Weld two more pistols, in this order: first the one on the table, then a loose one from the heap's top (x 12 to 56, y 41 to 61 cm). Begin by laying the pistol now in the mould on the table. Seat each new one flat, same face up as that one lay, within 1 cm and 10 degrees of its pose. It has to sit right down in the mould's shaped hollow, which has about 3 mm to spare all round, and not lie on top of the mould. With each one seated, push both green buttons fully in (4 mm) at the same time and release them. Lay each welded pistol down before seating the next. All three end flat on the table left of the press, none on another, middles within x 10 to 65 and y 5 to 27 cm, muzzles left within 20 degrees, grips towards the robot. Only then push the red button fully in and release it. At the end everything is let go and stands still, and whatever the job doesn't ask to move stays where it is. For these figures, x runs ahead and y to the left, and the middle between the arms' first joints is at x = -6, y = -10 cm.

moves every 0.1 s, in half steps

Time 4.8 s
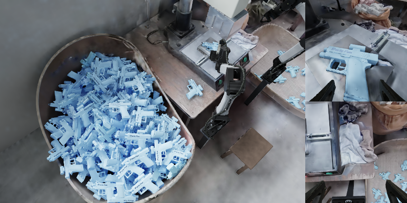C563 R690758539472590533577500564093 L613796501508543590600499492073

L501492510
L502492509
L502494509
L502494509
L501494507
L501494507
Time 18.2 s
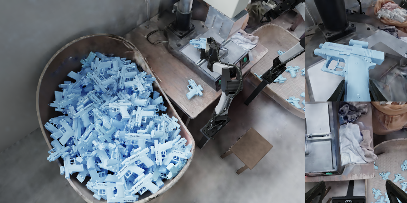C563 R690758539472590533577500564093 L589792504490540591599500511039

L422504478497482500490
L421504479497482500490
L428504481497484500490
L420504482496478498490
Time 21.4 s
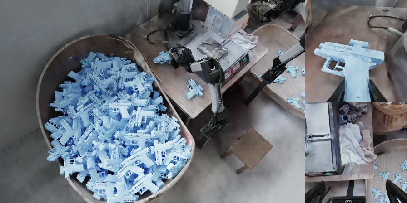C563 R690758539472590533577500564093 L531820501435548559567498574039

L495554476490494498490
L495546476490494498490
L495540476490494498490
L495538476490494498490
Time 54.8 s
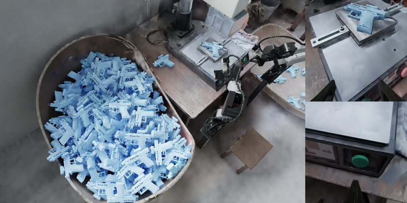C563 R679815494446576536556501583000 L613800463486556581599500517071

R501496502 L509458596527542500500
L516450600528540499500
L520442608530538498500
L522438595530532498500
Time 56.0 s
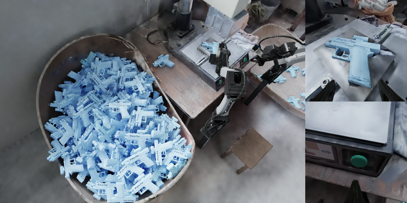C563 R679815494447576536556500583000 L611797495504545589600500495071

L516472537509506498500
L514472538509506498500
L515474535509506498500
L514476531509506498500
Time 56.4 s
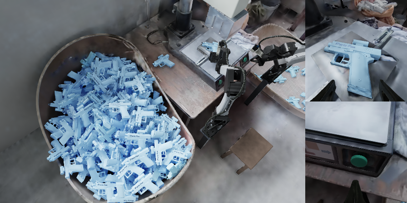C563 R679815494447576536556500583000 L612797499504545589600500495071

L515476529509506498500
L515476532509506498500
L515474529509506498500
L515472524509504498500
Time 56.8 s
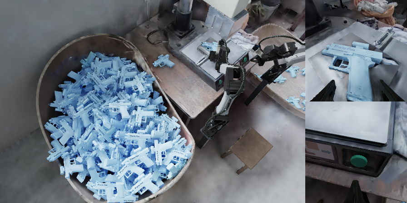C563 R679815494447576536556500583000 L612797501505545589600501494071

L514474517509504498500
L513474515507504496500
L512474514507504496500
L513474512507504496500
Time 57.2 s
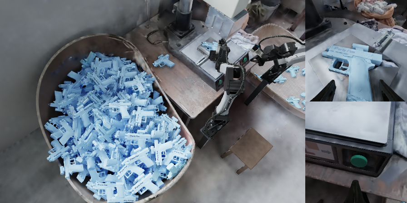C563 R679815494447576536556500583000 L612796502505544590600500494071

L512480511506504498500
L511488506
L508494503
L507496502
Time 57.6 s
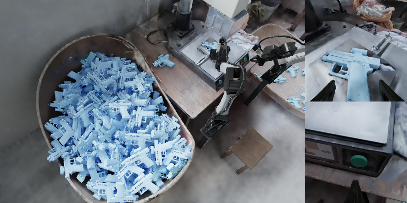C563 R679815494447576536556500583000 L613794503506542591600500493071

hold
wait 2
L501512502497500500491
L500522503496500501491
L500524503494502500494
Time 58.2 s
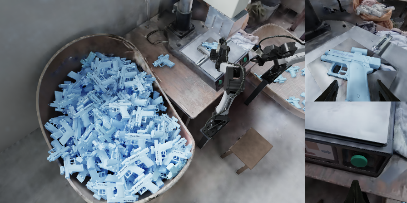C563 R679815494447576536556500583000 L613796504506543590600500493063

L500522500
L500518500496500501500
L500516500
L499520498496500501500
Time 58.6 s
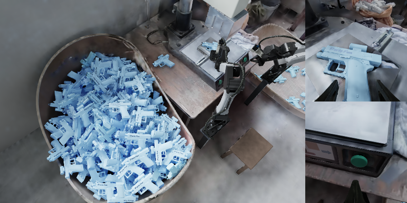C563 R679815494447576536556500583000 L613799504507545589600499492062

L496520498496500501500
L496520498496500501500
L499514498
L499510498
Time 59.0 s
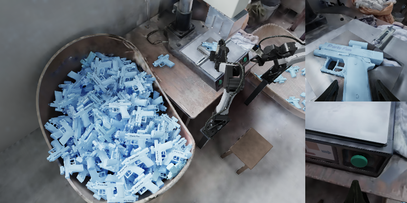C563 R679815494447576536556500583000 L613801504507546588600499492062

L499506498
L497504497
L497504497
L497504497
L500504497
L500504497
L500504497
L497504497
L500504497
L500504497
L500504497
L499504498
L500504497
L500504497
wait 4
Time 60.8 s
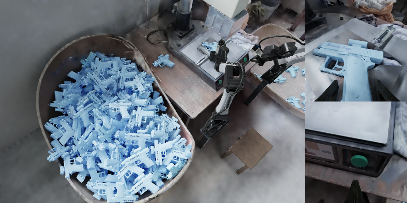C563 R679815494447576536556500583000 L613801504507546588600500492062

L499500498498498501460
L499500498498498501460
L497500500498498501460
L497500500497498500462
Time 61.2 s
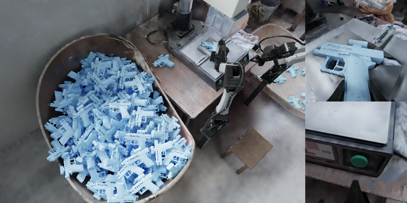C563 R679815494447576536556500583000 L613801504507546588600500492039

L499500498499500498462
L500500500499500498462
L500486500502500499490
L500470500506500500490
L500454500510500499490
L500440500513500499490
L498442501513500499490
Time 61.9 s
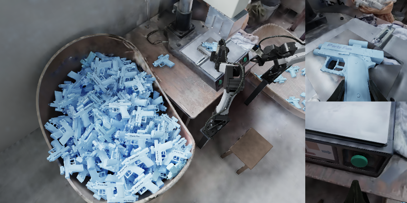C563 R679815494447576536556500583000 L613800503507547588600500492039

L501446504513500499490
L500454506511500498490
L501460507511500498490
L501458507511500498490
L501458507511500498490
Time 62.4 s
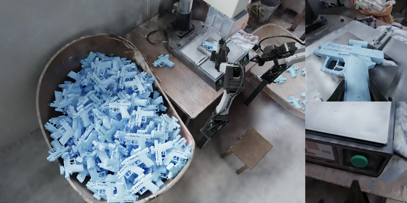C563 R679815494447576536556500583000 L613799503507546589600500492039

L501460507511500498490
L501468507510500499490
L501478507507500499490
L500486506
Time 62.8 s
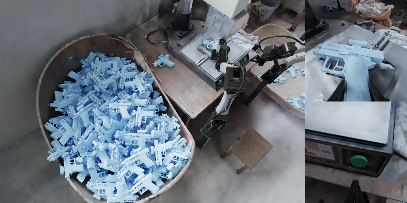C563 R679815494447576536556500583000 L613795503507543590600500492039

L500490506
L500492506
L501494504
L500496503
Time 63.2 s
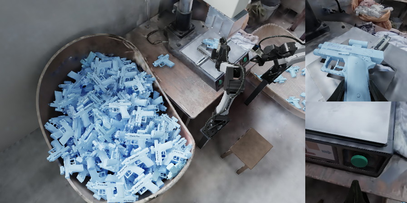C563 R679815494447576536556500583000 L613794504508542591600500492039

hold
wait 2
L470502497500492500490
L440500492500486500490
L430502492500484500490
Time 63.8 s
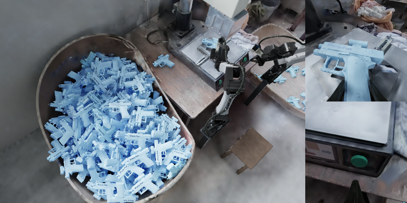C563 R679815494447576536556500583000 L609793504505541591600500495039

L416502486498482501490
L416508483497482500490
L428512481494484500490
L422516481494482500490
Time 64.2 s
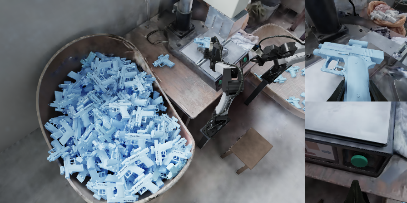C563 R679815494447576536556500583000 L596791504495539592600500505039

L419520478494482500490
L428522478492484499490
L422520478493482498490
L421520476493480498490
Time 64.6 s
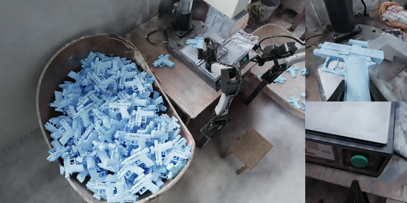C563 R679815494447576536556500583000 L584790503487539591599500515039

L429518477493482498490
L426520467493476498490
L426520455490470498490
L434520454490472498490
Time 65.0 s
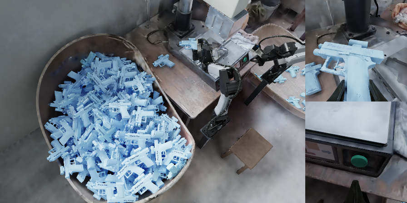C563 R679815494447576536556500583000 L572790500477538589597499526039

L436526436488464495490
L440534422486458493490
L459540432486466493490
L458540425483460493490
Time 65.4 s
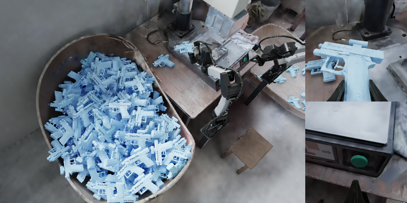C563 R679815494447576536556500583000 L565789492463539584591499541039

L457542418483456493490
L451552402482448492490
L450558395482444492490
L462554417483458493490
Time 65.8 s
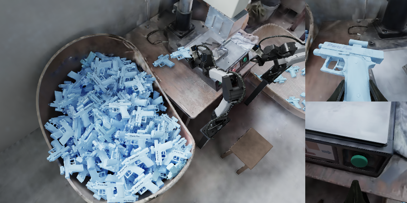C563 R679815494447576536556500583000 L559791482447543573580497559039

L465572424483462493490
L468586427485464495490
L469588431485466495490
L474596446489474496490
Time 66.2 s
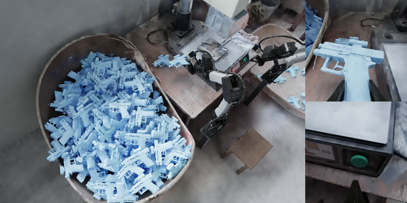C563 R679815494447576536556500583000 L556798474438546564571498570039

L478604463490480498490
L485606471490486498490
L489600475492490499490
L490580479496492501490
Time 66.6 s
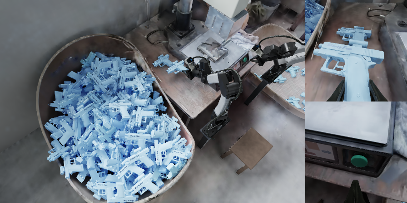C563 R679815494447576536556500583000 L555811472436549560568499573039

L491568484498494501490
L490562482496494501490
L491558481494494500490
L493550480494494500490
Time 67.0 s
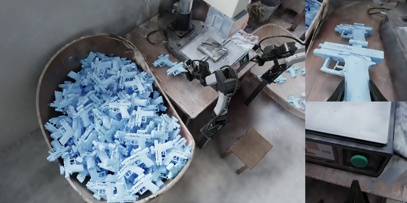C563 R679815494447576536556500583000 L554816473436547561568498574039

L495550476492494499490
L496552474490494498490
L495554473489494499490
L495556473487494498490
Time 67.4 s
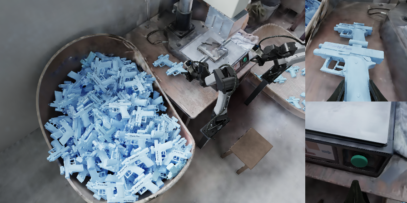C563 R679815494447576536556500583000 L554818473435546561568497574039

L496558471487494498490
L496552471487494498490
L496546471487494498490
L496542469487494498490
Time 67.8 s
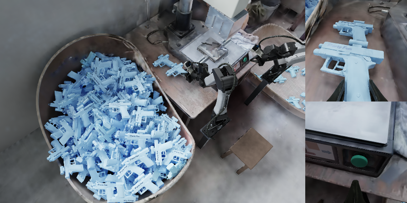C563 R679815494447576536556500583000 L554820473435546561567497574039

L496542469487494498490
L496542469486496499490
L496542469486496499490
L498538473486496499490
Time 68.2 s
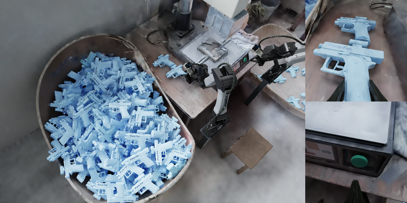C563 R679815494447576536556500583000 L554824471435548559567498575039

L497522484492496499490
L499508493
L499504496
L500504497
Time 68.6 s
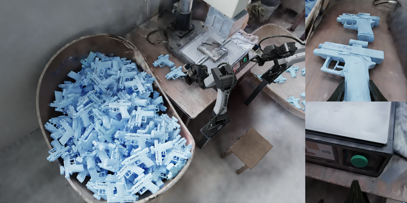C563 R679815494447576536556500583000 L554825470434548557565500576039

L502504499
L502504499
hold
hold
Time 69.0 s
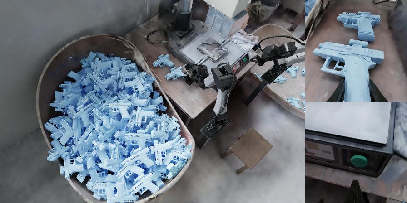C563 R679815494447576536556500583000 L554825469434549557565501576039

hold
hold
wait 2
L501500502500502500524
L501498502500502500524
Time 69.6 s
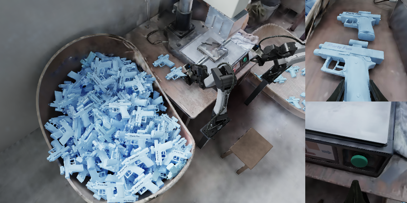C563 R679815494446576536556500583000 L554825469434549557565501576051

L501500502500500500522
hold
hold
hold
L510464494
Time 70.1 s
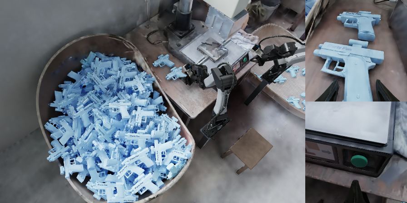C563 R679815494446576536556500583000 L554826469434550556565501576062

L519428486
L526394478
L530380474
L525396459494498500500
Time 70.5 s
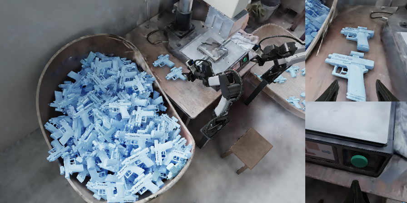C563 R679815494446576536556500583000 L556808467433546559565498576062

L519412446489494499500
L497424423484486503500
L479434406484478506500
L463460400482474507500
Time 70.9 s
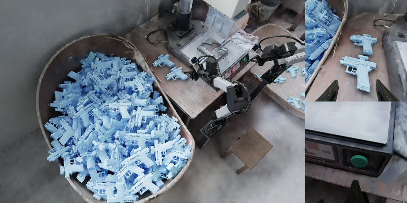C563 R679815494446576536556500583000 L556794458429545554561501579062

L451480402482472510500
L448496407482474510500
L450506409482476510500
L450506409484476512500
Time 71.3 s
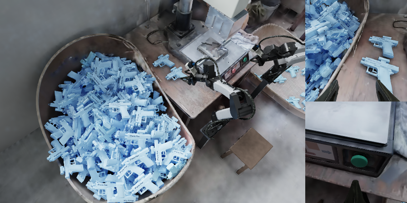C563 R679815494446576536556500583000 L548792444420544540548508587062

L449500412485478513500
L449496414488478513500
L447492418489478515500
L449488423492478515500
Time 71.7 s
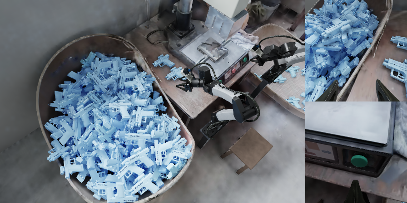C563 R679815494446576536556500583000 L539793431413542526535516592062

L447486424492480515500
L448484426492480515500
L448484426493480517500
L449484430493482517500
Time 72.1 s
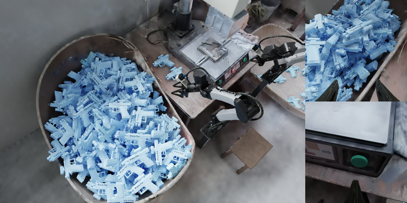C563 R679815494446576536556500583000 L530792417408538511521522595062

L449484430493482517500
L449482433493482517500
L449486436493484517500
L449490436492484515500
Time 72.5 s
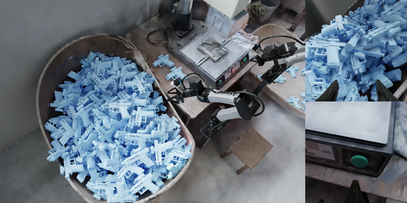C563 R679815494446576536556500583000 L521792404405532496505527596062

L448488437493486517500
L446484438493486517500
L451482444495488518500
L456482453496490517500
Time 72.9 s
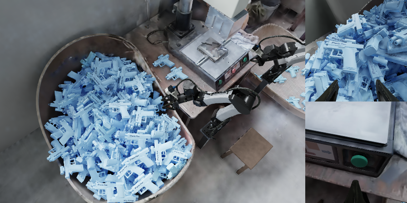C563 R679815494446576536556500583000 L513792392405527483491531595062

L464480462498494515500
L476482481498500513500
L484490490499502511500
L487500498499502508500
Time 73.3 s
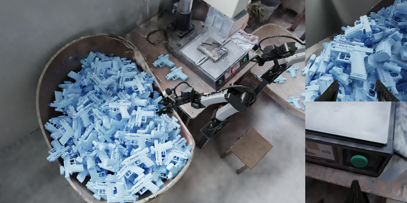C563 R679815494446576536556500583000 L509792387405523478486532594062

L489510494498502507500
L491512492500502506500
L491506492500502506500
L490502495501502507500
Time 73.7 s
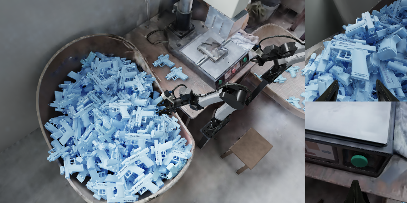C563 R679815494446576536556500583000 L507795385405522476484533593062

L492502497501502507500
L493506495500502506500
L496504498500502506500
L497498500500504506500
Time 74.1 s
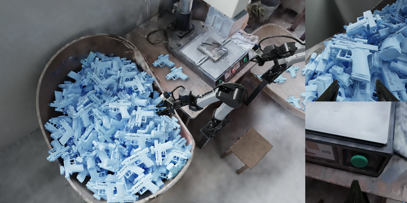C563 R679815494446576536556500583000 L506797384406521475482533593062

L500494503500504506500
L500492503
L500496503
hold
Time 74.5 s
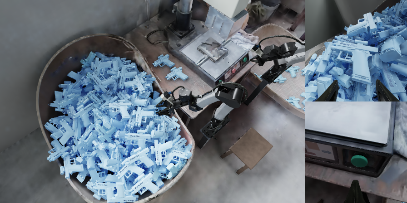C563 R679815494446576536556500583000 L506796384405519475482532593062

hold
hold
hold
hold
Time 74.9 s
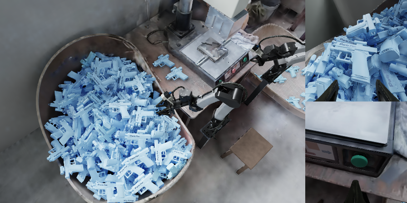C563 R679815494446576536556500583000 L506796385405518476483532593062

hold
hold
L486510496
L471520494502498499500
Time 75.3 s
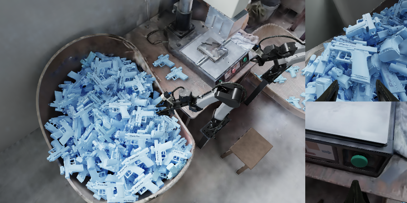C563 R679815494446576536556500583000 L506797384405520476483533593062

L458524491
L452510497504500502500
L459492501507500508500
L464488502505500509500
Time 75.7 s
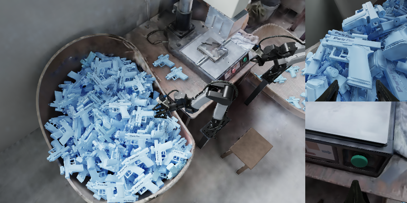C563 R679815494446576536556500583000 L501803382406523475483534593062

L470492502504500507500
L473494500504500505500
L476490500504500505500
L476490500502502506500
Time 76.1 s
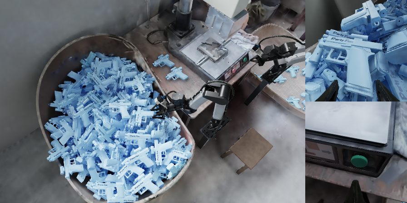C563 R679815494446576536556500583000 L498804382406523475483533593062

L476494500502502506500
L477498498
L480492501502500506500
L483486504502500506500
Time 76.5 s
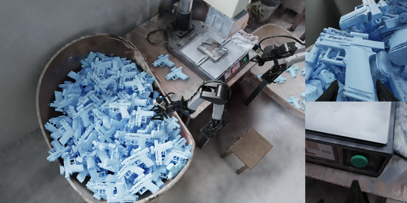C563 R679815494446576536556500583000 L496806381406523475483533593062

L486482505502500506500
L487484503502500506500
L490486504
L490486504
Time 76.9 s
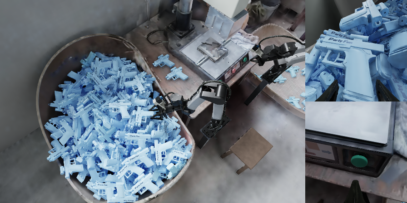C563 R679815494446576536556500583000 L495805381406522475483532593062

L491488502
L496494501
hold
hold
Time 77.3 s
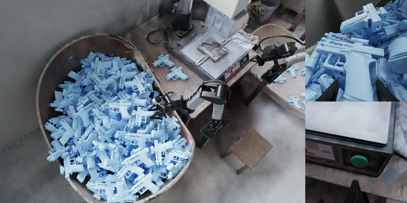C563 R679815494446576536556500583000 L494804381405521475483532593062

hold
L500502500500500500460
L500500500500500500460
L500500500500500500460
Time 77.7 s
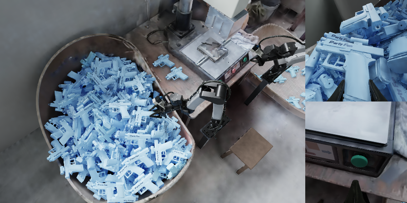C563 R679815494446576536556500583000 L494804382405521476483531593039

L500500500500500500462
L500500500500500500462
L500500500500500500462
L503474503
L505450506
